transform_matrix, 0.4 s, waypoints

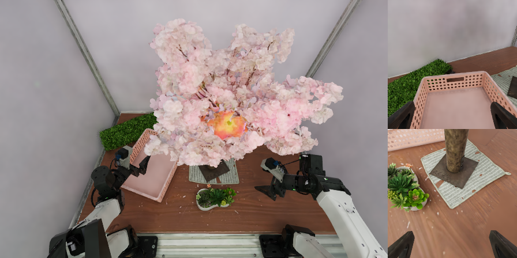R 219 -226 141, 41 64 -65, 84 -55 -2, 90. L 327 297 175, 90 -43 -7, -43 -90 -6, 90. Camera -50 59 797, 64 0 -77, -1 -100 0
right matrix: 0.365 0.838 0.406 0.219 0.540 -0.546 0.641 -0.226 0.759 -0.015 -0.651 0.141; gripper: 0.090
left matrix: 0.037 -0.433 0.901 0.327 -0.082 -0.900 -0.429 0.297 0.996 -0.058 -0.069 0.175; gripper: 0.090

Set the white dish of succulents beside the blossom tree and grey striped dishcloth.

right matrix: 0.364 0.838 0.406 0.220 0.540 -0.545 0.641 -0.226 0.759 -0.014 -0.651 0.142; gripper: 0.091
left matrix: 0.151 -0.390 0.909 0.324 -0.047 -0.921 -0.387 0.307 0.987 0.016 -0.157 0.144; gripper: 0.091
